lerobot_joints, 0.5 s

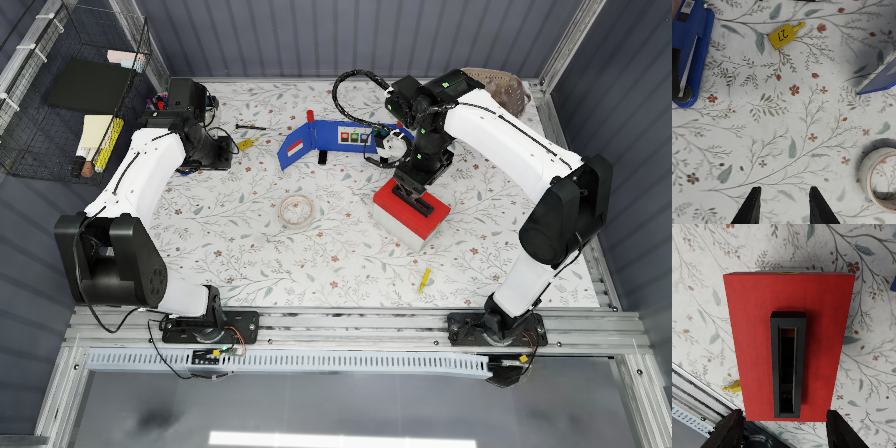R joints 36 99 94 -87 0 -12, 250 -131 172, -1 0 -100, 74 -68 -1, 49. L joints -1 79 67 -51 1 1, 331 296 157, 44 -2 -90, -3 -100 0, 28. Camera -196 23 840, 47 2 -88, 1 -100 -1
{"right_j1.pos": 35.5, "right_j2.pos": 98.5, "right_j3.pos": 94.1, "right_j4.pos": -86.7, "right_j5.pos": 0.4, "right_j6.pos": -12.0, "right_grip.pos": 54, "left_j1.pos": -1.4, "left_j2.pos": 79.5, "left_j3.pos": 66.9, "left_j4.pos": -51.4, "left_j5.pos": 1.1, "left_j6.pos": 0.5, "left_grip.pos": 31}

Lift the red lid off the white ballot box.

{"right_j1.pos": 35.4, "right_j2.pos": 97.6, "right_j3.pos": 85.9, "right_j4.pos": -78.3, "right_j5.pos": 0.6, "right_j6.pos": -12.2, "right_grip.pos": 55, "left_j1.pos": -1.3, "left_j2.pos": 80.0, "left_j3.pos": 66.9, "left_j4.pos": -51.6, "left_j5.pos": 1.3, "left_j6.pos": 0.5, "left_grip.pos": 31}
